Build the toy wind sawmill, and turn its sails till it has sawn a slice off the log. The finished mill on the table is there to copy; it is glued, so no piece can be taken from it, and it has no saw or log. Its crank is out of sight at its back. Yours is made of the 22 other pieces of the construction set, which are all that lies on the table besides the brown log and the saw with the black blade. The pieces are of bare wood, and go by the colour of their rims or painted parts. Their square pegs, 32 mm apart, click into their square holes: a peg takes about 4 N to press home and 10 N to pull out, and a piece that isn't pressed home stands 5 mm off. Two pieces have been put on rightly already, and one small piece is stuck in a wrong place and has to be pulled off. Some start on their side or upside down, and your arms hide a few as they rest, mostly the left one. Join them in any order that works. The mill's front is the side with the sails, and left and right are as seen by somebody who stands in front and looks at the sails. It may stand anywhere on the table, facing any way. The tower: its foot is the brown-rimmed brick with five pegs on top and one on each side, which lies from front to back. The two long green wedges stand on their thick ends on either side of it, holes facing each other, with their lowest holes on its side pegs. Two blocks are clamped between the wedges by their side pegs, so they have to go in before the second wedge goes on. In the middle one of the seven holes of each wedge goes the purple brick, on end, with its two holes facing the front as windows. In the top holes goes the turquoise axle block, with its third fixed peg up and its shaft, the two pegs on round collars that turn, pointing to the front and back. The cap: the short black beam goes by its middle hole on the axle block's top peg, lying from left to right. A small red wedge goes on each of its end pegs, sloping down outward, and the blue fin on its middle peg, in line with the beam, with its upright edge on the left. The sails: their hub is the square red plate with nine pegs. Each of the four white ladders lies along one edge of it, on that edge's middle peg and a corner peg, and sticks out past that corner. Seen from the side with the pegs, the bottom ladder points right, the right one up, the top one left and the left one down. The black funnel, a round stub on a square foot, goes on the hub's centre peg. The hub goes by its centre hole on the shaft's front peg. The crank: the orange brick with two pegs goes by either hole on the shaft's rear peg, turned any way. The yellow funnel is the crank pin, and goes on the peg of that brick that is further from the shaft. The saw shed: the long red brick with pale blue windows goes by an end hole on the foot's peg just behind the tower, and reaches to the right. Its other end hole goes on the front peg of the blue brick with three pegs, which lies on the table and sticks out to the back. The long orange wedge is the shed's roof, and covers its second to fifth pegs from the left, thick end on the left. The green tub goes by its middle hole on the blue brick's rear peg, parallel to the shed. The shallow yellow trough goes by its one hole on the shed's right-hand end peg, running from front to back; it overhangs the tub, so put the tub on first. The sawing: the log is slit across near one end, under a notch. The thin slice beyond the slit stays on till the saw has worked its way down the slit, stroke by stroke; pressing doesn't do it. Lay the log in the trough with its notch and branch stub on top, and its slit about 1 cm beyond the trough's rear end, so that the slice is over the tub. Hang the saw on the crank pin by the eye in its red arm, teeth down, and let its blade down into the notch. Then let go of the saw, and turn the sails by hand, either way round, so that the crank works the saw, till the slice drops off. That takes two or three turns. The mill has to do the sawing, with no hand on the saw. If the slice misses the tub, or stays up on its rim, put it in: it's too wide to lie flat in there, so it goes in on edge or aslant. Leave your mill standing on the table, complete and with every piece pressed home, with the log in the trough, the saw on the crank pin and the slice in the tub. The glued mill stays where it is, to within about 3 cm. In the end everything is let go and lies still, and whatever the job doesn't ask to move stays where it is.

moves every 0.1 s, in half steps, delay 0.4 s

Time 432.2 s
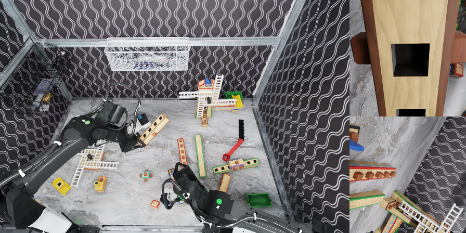C552 R506684327471550582451419532062 L467671350560578520543489410032

L544554445471534507490
L537554439469534508490
L534544441471530507490
L530540442471528507490
